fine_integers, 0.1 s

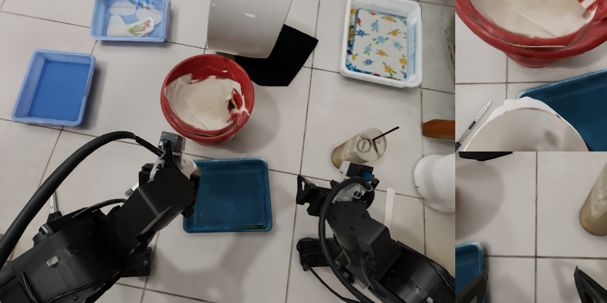R 200 -245 102, 68 -4 -73, -20 -97 -13, 91. L 239 96 151, 53 -17 -83, -27 -96 3, 67. Camera 203 -1 557, 19 -3 -98, -4 -100 2
20018,-24520,10196,-28505,3700,-11356,9094,23931,9634,15115,28846,-3803,8721,6661

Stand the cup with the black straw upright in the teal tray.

20561,-28694,10424,-28897,5459,-14743,9180,22143,7433,12822,29409,-3113,8848,6428
